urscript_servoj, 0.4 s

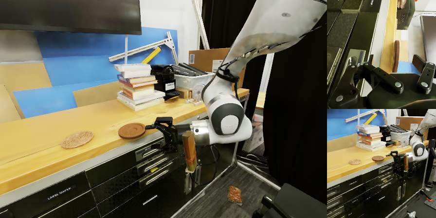R joints -16 13 14 -146 124 114 -78, 543 167 338, 64 75 -15, 7 13 99, 87. Camera 158 338 626, 78 -50 -38, -55 -83 -4
servoj([-0.2729, 0.2261, 0.2464, -2.5533, 2.1648, 1.9905, -1.3588])
rq_move(2)

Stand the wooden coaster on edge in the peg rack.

servoj([-0.2686, 0.3397, 0.2700, -2.4624, 2.2618, 1.8862, -1.3990])
rq_move(95)
